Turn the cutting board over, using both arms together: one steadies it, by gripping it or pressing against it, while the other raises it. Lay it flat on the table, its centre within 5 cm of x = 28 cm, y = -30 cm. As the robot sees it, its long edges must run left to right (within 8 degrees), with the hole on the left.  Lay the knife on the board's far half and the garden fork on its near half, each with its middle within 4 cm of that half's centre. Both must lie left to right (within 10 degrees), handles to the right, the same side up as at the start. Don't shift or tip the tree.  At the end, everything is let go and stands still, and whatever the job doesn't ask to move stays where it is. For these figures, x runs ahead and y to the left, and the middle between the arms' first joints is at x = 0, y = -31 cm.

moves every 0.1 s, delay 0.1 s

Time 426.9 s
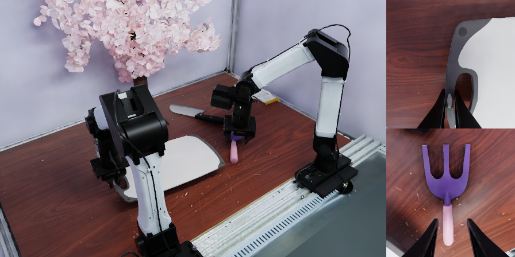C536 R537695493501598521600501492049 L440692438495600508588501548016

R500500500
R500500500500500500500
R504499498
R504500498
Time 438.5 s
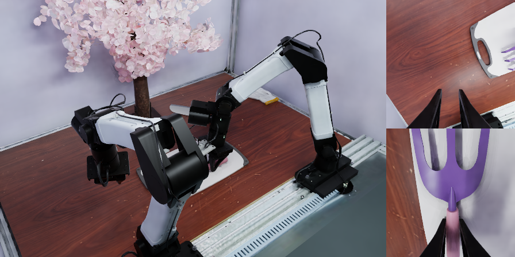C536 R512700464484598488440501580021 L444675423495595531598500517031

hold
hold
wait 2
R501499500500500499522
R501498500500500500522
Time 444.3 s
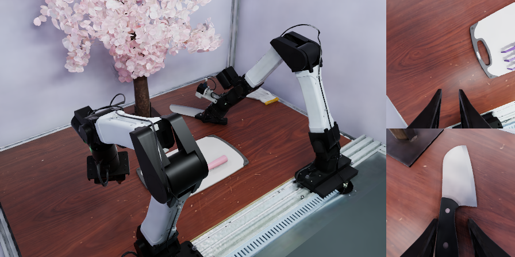C536 R511701542441575529544500590052 L444675423495595531598499517031

R498501500
R498501499
R499501499
hold
R499501498
R500501498
R500501498
R500501498
R500501498499500499460
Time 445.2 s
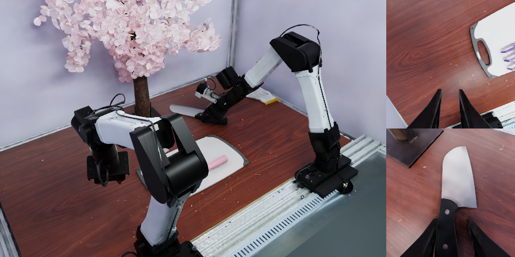C536 R510701542441575529544500590052 L444675423495595531598499517031

R500501498499500499460
R501501499499500499467
R502501500500501499471
R501501500500501499471
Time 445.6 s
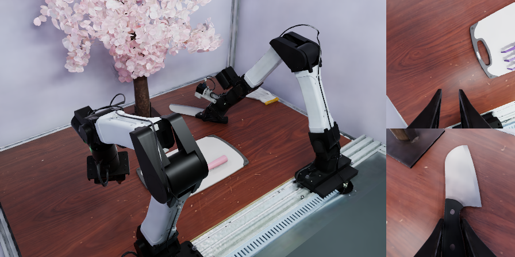C536 R510701541440575529544500590030 L444675423495595531598499517031

R501501500500501499471
R508498491496498495490
R514495481492496491490
R507474473495488495490
R500454467499480499490
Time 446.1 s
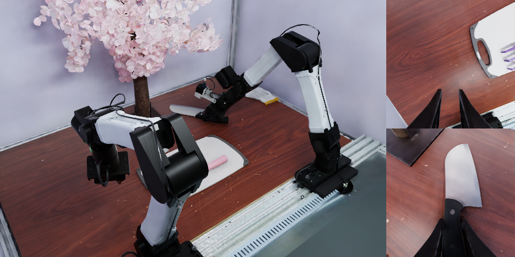C536 R511701540443578526543501590030 L444675423495595531598499517031

R494453449501469503490
R488457437502461506490
R486466428502456508490
R489476422501454507490
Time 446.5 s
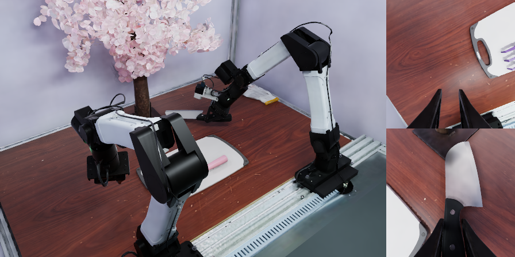C536 R510693525441580508518504598030 L444675423495595531598499517031

R492483423500456506490
R493483427500458507490
R490480436502461509490
R486477443503463512490
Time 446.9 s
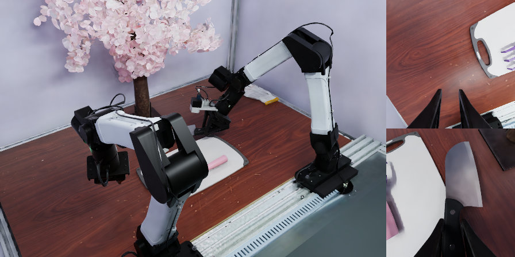C536 R508693502444580481476506597030 L444675423495595531598499517031

R481479454504468514490
R476482462504473515490
R479494473503480513490
R484507480501485510490
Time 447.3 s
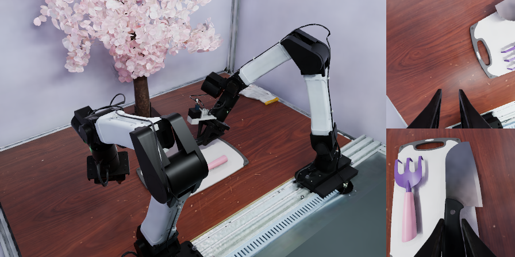C536 R504691487448578466448502585030 L444675423495595531598499517031

R491514488499490507490
R496515493498494506490
R499510493497496505490
R501507493497496504490
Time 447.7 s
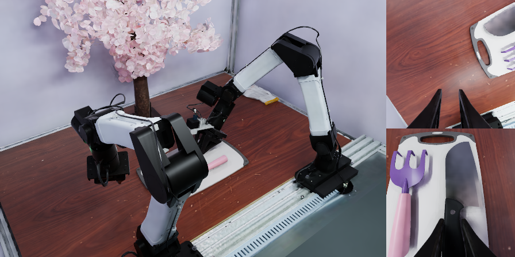C536 R503698484450578463441501581030 L444675423495595531598499517031

R498500494497497505490
R500500494497497504490
R501499495497498503490
R501499495497498502490
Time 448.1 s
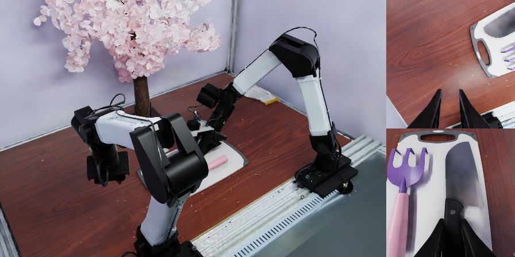C536 R502699483449577462441501580030 L444675423495595531598499517031

R502499495497498502490
R502499495497498502490
R502499495498498502490
R502499496
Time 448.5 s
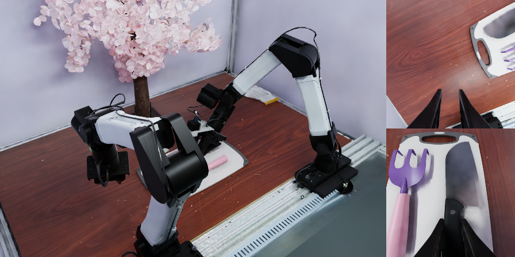C536 R502699483449576461440501580030 L444675423495595531598499517031

R502500498
hold
hold
hold
